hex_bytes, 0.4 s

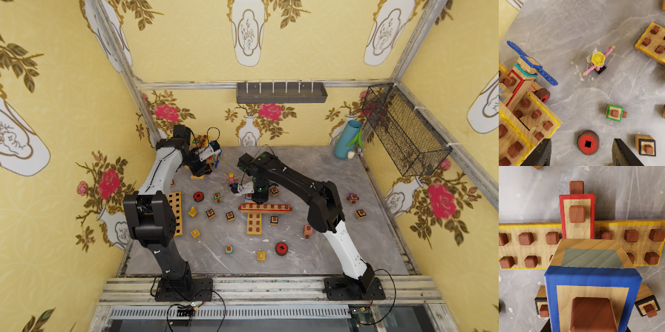R 31 771 466, -2 100 2, 5 -2 100, 31. L -193 669 565, 33 86 39, 54 17 -83, 48. Camera 882, -1 76 65, 100 2 0

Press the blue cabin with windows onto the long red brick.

7F67F68937FF7F87EDFFF80080080080680D7FD754
